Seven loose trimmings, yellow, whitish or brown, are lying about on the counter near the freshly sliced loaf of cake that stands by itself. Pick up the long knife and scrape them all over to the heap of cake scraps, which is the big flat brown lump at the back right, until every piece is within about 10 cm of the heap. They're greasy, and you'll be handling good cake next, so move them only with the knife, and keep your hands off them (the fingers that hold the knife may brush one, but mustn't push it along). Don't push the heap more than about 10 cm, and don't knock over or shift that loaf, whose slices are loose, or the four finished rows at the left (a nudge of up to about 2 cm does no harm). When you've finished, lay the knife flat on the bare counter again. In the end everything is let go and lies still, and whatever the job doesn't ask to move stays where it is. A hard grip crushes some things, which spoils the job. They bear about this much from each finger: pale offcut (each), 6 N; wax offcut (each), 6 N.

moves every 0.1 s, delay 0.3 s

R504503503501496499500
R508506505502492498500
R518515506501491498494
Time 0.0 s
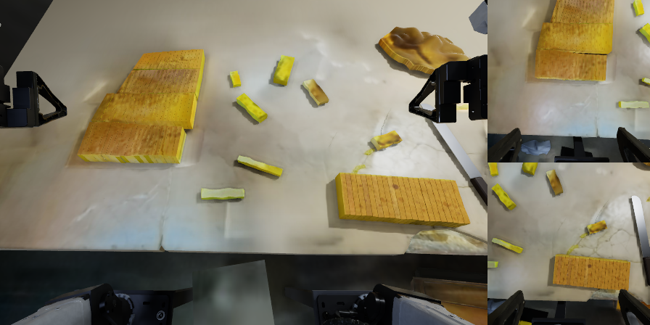C564 R570566305500588547600499502093 L423565303498588547600501503093

R527521506501491498494
R530522506501492498500
R530523506500492499495
R529523507500492499495
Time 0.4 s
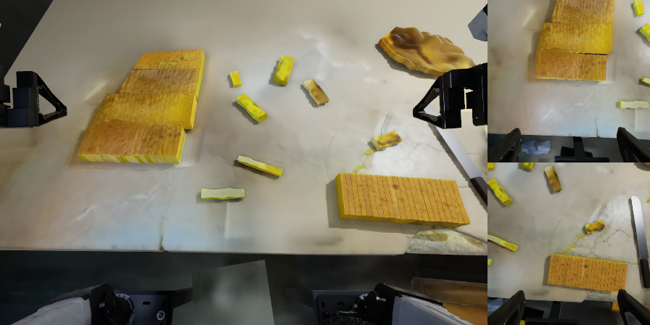C564 R574569305500589546600497506090 L423565303498588547600501503093

R531524506500492499500
R523519505500493499500
R524519505500493499494
R525521505500493499494
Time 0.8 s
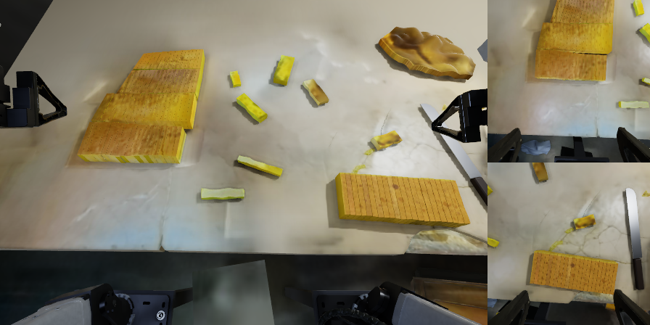C564 R586577305500590543600496508084 L423565303498588547600501503093

R531526503499495500500
R524522503499495500500
R524522503500495500495
R525522503500494500495
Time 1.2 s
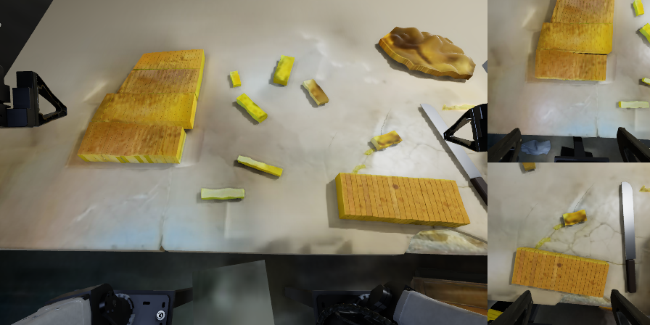C564 R595584305500592540599495511078 L423565303498588547600501503093

R531526502499495500500
R524522502499495501500
R523523502499495501495
R524523502499495501495
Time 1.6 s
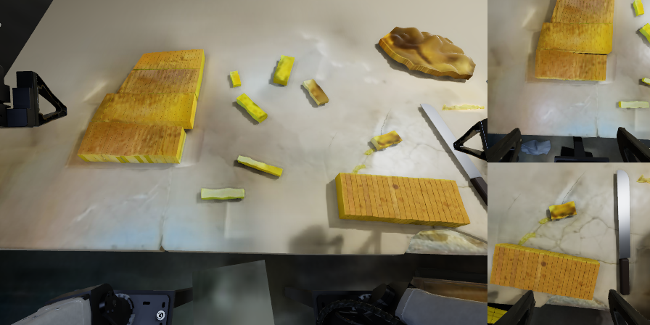C564 R605592305500593537599495512074 L423565303498588547600501503093

R530527501498495501500
R523522501498496501500
R525520502499496500494
R528517503500495499494
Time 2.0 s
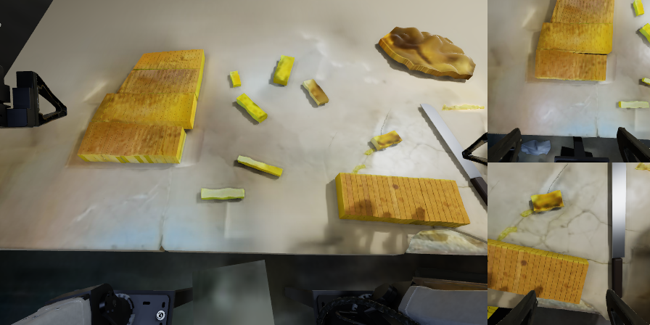C564 R614600304500594534599495515069 L423565303498588547600501503093

R535521502499496499500
R528517502499496499500
R527517502499496499495
R529517503499496498495
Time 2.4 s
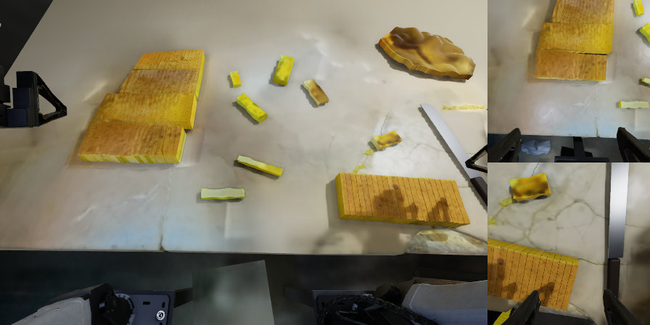C564 R623609304497595530599497517063 L423565303498588547600501503093

R536521503499497498500
R529519501
R524519500
R520516501
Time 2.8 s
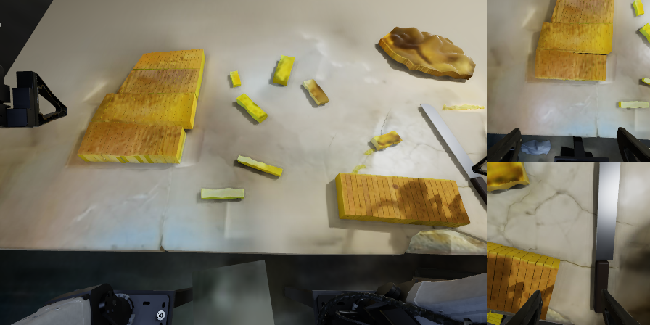C564 R631615304497596528598497519059 L423565303498588547600501503093

R520516502500499499500
R518516501
R515513500
R512510500
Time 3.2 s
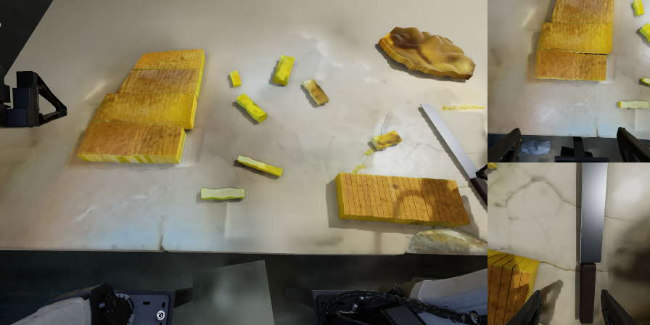C564 R638622304498596527598497520059 L423565303498588547600501503093

R510508500500499501500
R508508500
R507508499499500502500
R505509498
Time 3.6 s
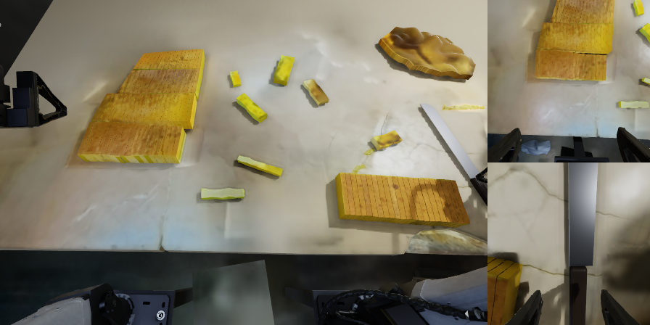C564 R642627304498596527598497519059 L423565303498588547600501503093

R505509497
R504507498
R502505498
R501503499
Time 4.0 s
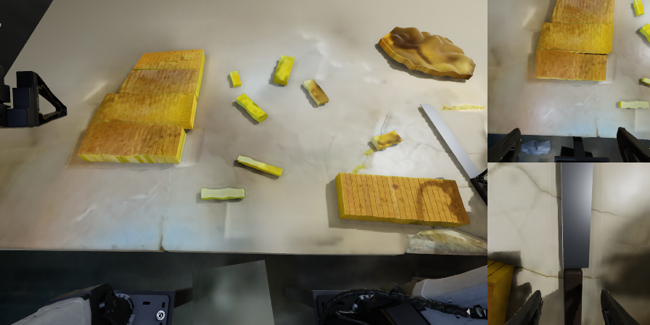C564 R644629304498597526598497519059 L423565303498588547600501503093

R500502499
R500502499
R500502499
R500502499
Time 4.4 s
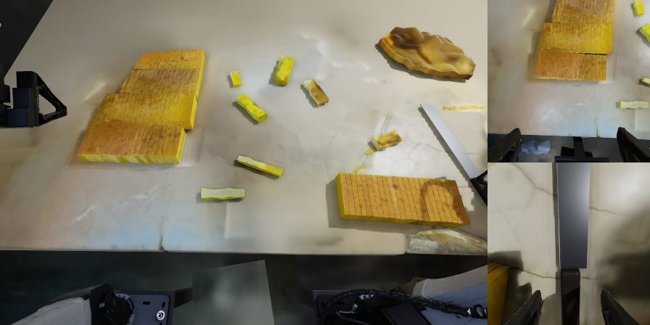C564 R645630304498597526598497519059 L423565303498588547600501503093

hold
hold
hold
hold
hold
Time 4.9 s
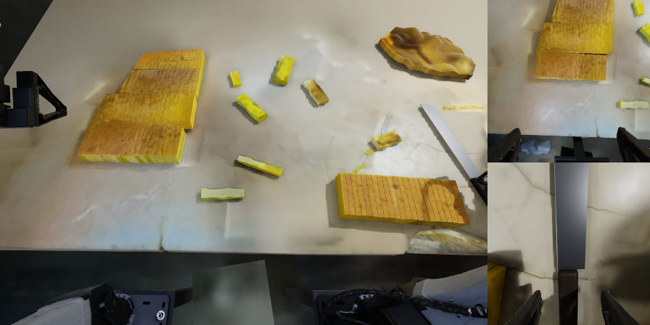C564 R646630304498597526598497519059 L423565303498588547600501503093

hold
hold
hold
hold
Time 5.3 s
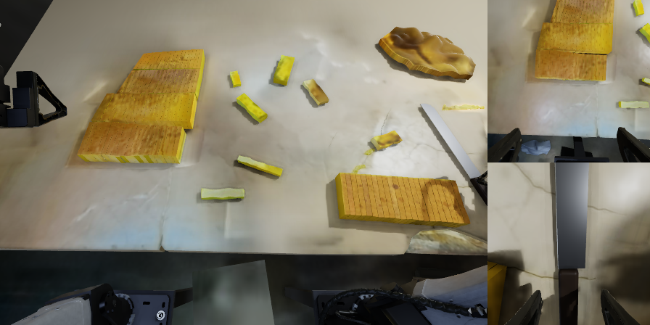C564 R645630304498597526598497519059 L423565303498588547600501503093

R499505499
R499510497
R499511497
R498515495
R498515496
R497516497
R497516497
R498514498
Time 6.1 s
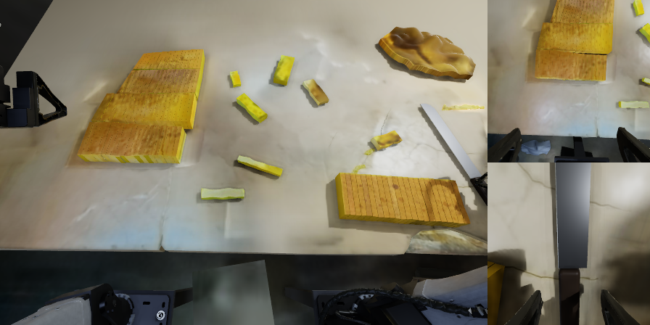C564 R645632303497597526598498519059 L423565303498588547600501503093

R498513498
R498513499
R497511498
R497509499
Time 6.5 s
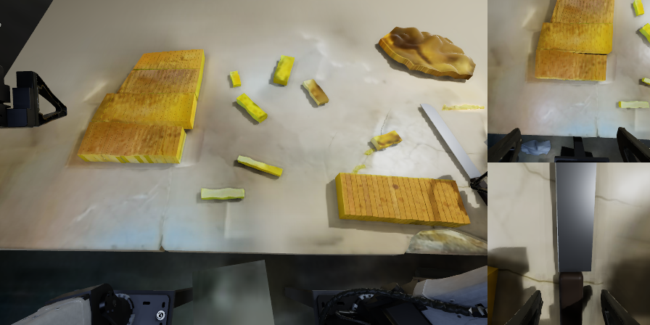C564 R645635303497597526598498519059 L423565303498588547600501503093

R497507498
R497506498
R497506498
R496506498
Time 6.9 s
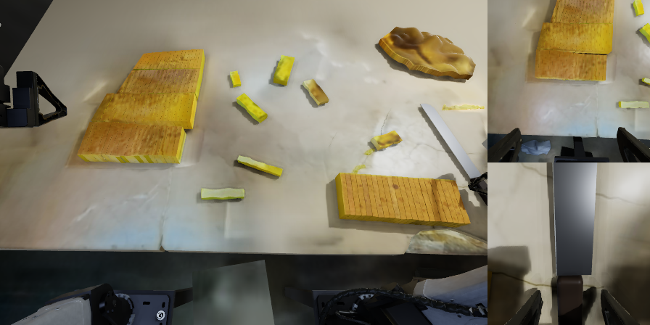C564 R646637303497597526598497519059 L423565303498588547600501503093

R497505498
R498503499
hold
hold
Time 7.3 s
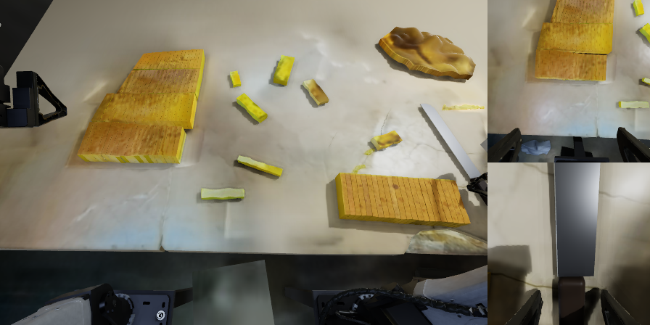C564 R645638302497597526598498519059 L423565303498588547600501503093

hold
hold
R500500500499500501460 L504502501499501498500
R500500500499500501460 L507505502498502495500
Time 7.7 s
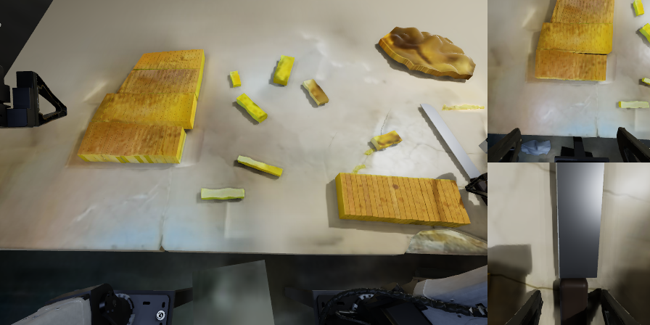C564 R645638302497597526598498519059 L423565303498588547600501503093

R494493498499501504461 L516510504497503489500
R490486497499503506477 L525516506495505483500
R484474500499507509477 L530520507494506480493
R480462505500511510477 L532520507493505478493
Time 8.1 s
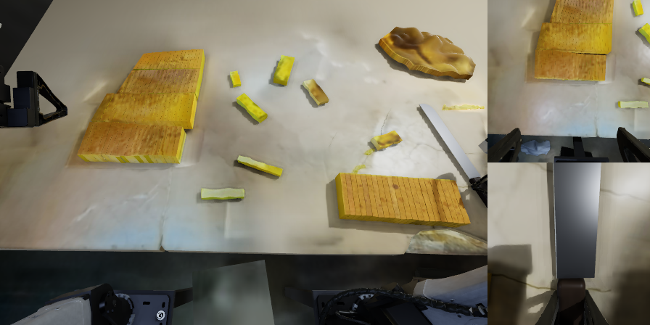C564 R644638302496597526598499520024 L423565303499588547600500503093

R481456510501512509490 L529516506495504480500
R478451516503512508490 L529513506496504481500
R472447521504512508490 L528512506497504481500
R469443526505512507490 L529512507496504481500
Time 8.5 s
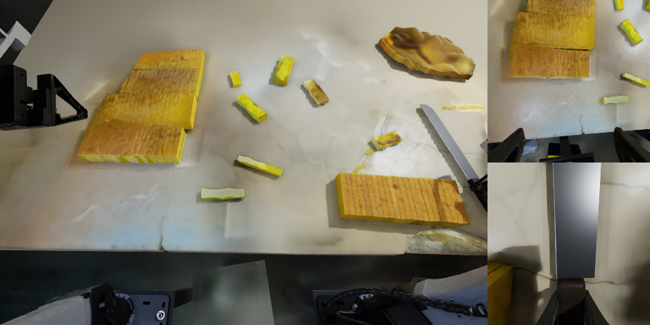C564 R641636301489597523599508514024 L429571305515590541599484499087

R476450522506509505490 L523509506497503485500
R473455520507509506490 L524509506497503484493
R468459520508509508490 L525510506497503483493
R463460521508510509490 L527512506496503481500
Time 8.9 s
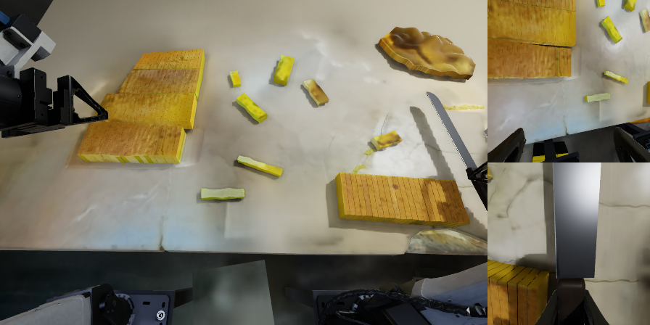C564 R634627305483595524598517504024 L436575307530588538595469496087

R455463521509509511490 L528513507496503480500
R449468520509509513490 L529511507497503480500
R448471518509509515490 L529510507497503479500
R465475514508508510490 L523505505498502484500
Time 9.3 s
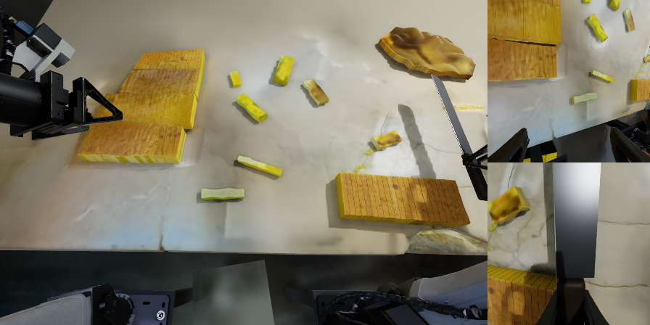C564 R626620311478593530597525497024 L441578308542584535590457495080

R467474516509508509490 L522506505498501483493
R465473517510508509490 L524506505498502483493
R457472519512508511490 L527509505497502480500
R466473518511506508490 L522505504498502484500
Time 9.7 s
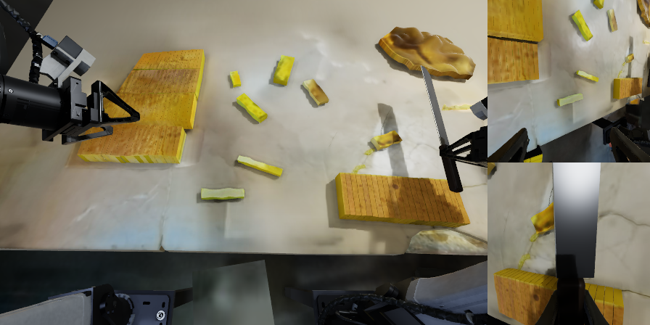C564 R612617314467588534592538491024 L447582310555577532582444495079

R466473518512506508490 L522505505498501483500
R465473518512507509490 L524505506498501482500
R460474518512507510490 L526507506497502480500
R455471520514506511490 L527508506497502479494
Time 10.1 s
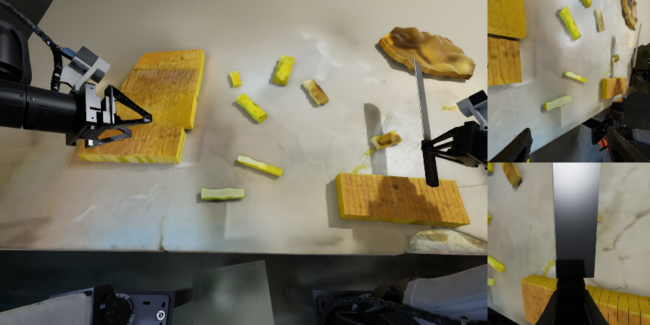C564 R600615316460583540587548487024 L452585311565570530574433495074

R455470521515506511490 L527507507498501478494
R465472519514506509490 L524505506498501481500
R465471519515506509490 L523502507499501481500
R464471520515507509490 L523501508500501480500
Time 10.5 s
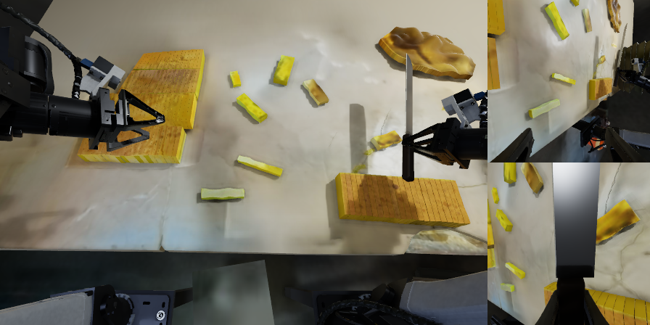C564 R586613319454575547579559484024 L459590313576559529562422497068

R460471519516506509490 L523504507499501480500
R460469521517506509490 L522504506499501481500
R465468522518506508490 L520500507500501483495
R469468522518506508490 L518499507500501484495
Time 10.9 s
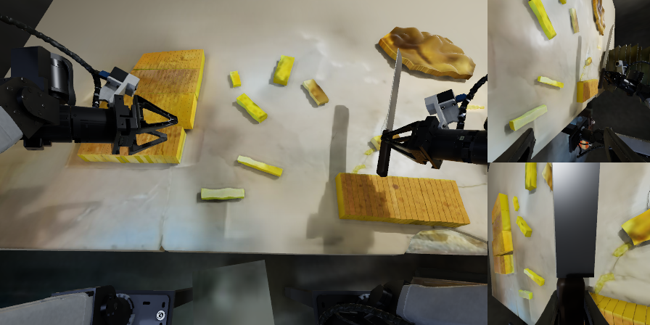C564 R575612320450569553573566483024 L464593314582549529552414498068

R469467521518505508490 L516498507500501485500
R468466520518504508490 L515498506500501486500
R464464520517499511490 L514499504500501487500
R460462521517496514490 L513498504500501488500
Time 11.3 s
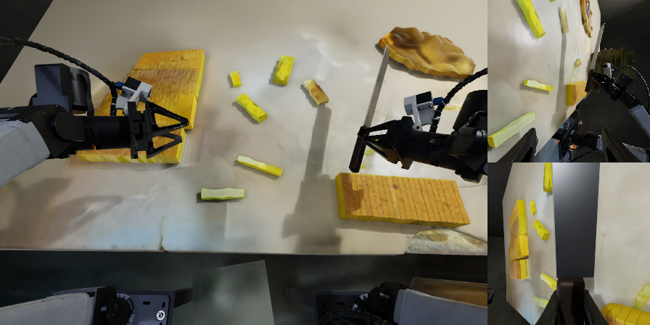C564 R563611322447560560566574483024 L469596316588538529540408499064

R472464519515496510490 L510496503500502490500
R470467520514494512490 L509496503501502491500
R467470523512492515490 L509497502501502491500
R471474520510493512490 L509499499500502493500
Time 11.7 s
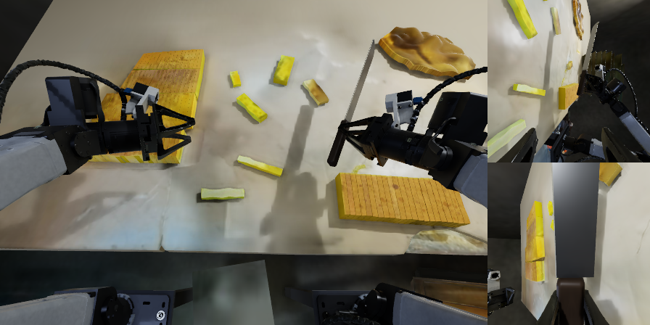C564 R551608325441550563557582488024 L472597317590529531531405500064

R467475518509491513490 L509500500500503492500
R466471519511491514490 L509499501500503492500
R462471521511491516490 L510501500500502492500
R461470521511491516490 L510500499500502492500
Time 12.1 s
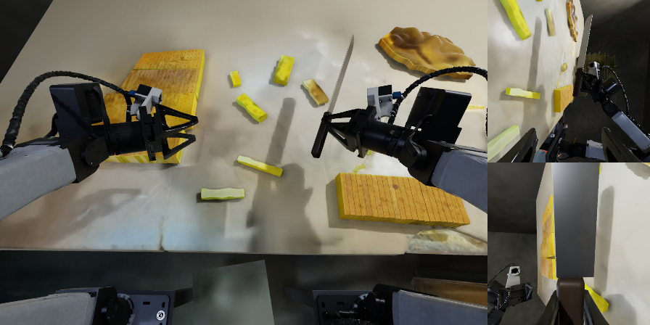C564 R541606329430540560544589492024 L474597318592523532525403499064

R465467520511492516490 L510498500501502492495
R467465519512493515490 L509498501502502492495
R469464519512493515490 L509498501502502492500
R469462519513494515490 L509498500502502492500
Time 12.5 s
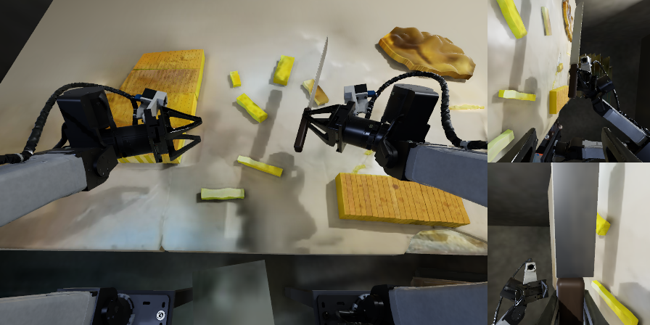C564 R531607333421531554532594492024 L476599319593519532520402501063

R469460520513494515490 L509497500502502493500
R469458520513495515490 L509497500502502493500
R470461518513495514490 L509498500502502493500
R471465517512495514490 L509499500502501493500
